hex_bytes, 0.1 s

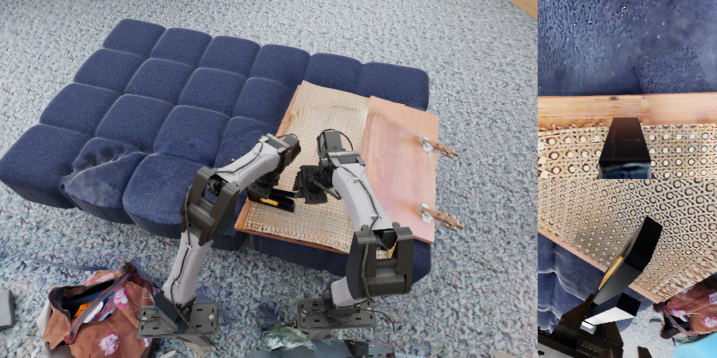R 93 803 462, -42 88 22, 12 29 -95, 15. L -26 887 516, -28 95 12, 34 -2 94, 22. Camera 963, 1 85 53, 100 -1 0

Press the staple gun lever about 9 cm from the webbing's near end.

80080080080A80C7FCD5A8008008007F98017FDFFF
